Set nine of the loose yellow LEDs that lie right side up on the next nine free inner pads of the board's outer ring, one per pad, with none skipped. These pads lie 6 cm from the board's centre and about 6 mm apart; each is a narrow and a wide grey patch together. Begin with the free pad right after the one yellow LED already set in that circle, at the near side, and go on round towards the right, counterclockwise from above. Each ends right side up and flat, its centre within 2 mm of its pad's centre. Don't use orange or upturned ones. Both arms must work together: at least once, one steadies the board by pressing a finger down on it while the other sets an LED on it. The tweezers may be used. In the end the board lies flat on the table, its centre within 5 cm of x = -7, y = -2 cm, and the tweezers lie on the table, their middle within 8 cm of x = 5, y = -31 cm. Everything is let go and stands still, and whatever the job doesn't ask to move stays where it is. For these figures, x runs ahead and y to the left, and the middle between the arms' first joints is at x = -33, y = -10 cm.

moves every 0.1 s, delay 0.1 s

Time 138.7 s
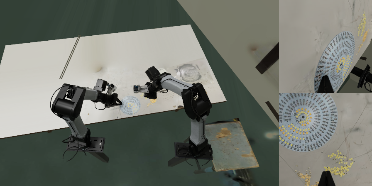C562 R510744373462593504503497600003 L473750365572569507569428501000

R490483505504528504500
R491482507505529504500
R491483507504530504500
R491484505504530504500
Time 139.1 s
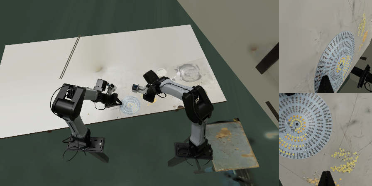C562 R509744371466593513529497596003 L473750365572569507569428501000

R492484504504530504500
R492484503504530504500
R493484504505530504500
R492484504505530504500
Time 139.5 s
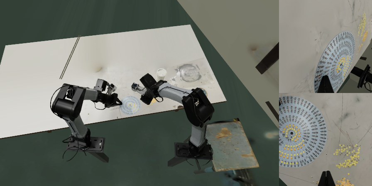C562 R508743369472594521554497584003 L473750365572569507569428501000

R493485503505530504500
R493485503505530505500
R494485503505531505500
R495485503504531504500
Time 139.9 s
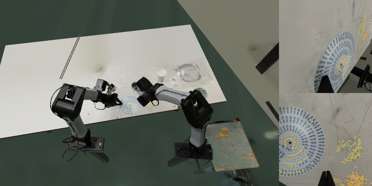C562 R506744367479594528575497566003 L473750365572569507569428501000

R495485502504531504500
R495485502504531503500
R494485503504531503500
R494488504504531503500
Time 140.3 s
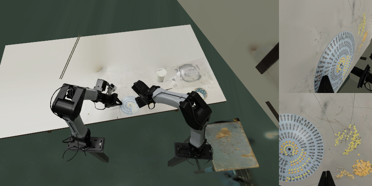C562 R505742365487594533590498543003 L473750365572569507569428501000

R496493502503531502500
R498496501502530501500
R499496500502530501500
R498495501502530501500
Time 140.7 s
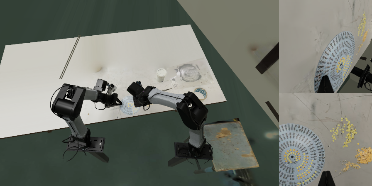C562 R504742363496594534599498516003 L473750365572569507569428501000

R499495501503530501500
R499495501503530501500
R500496501502530500500
R499501500503522500500
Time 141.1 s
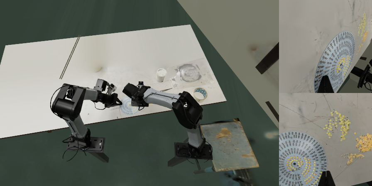C562 R503742363504594534599500488003 L473750365572569507569428501000

R497506498503514499500
R498509496503507499500
R497507498503504498500
R498507501503502498500
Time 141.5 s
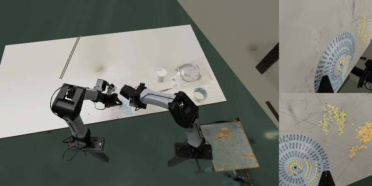C562 R502745361508594532597500477003 L473750365572569507569428501000

R499508503504501499500
R499508503504501499500
R498508503504500499500
R497507504504500499500
